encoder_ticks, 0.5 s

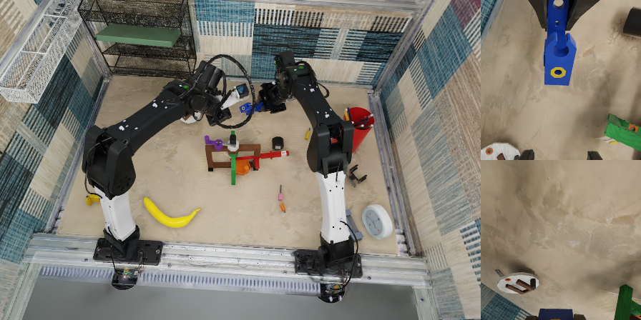R joints 18 135 130 -62 -22 83, 500 -78 130, 21 47 -86, -83 -37 -41, 22. L joints -31 107 97 -43 6 36, 416 36 199, 45 -40 -80, -86 -42 -28, 33. Camera -184 -28 946, 49 1 -87, 6 -100 2
2247,3587,3532,1338,1792,2995,22,1692,3260,3149,1562,2114,2461,33

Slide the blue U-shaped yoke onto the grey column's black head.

2252,3630,3534,1401,1774,3057,0,1701,3319,3173,1636,2133,2548,34
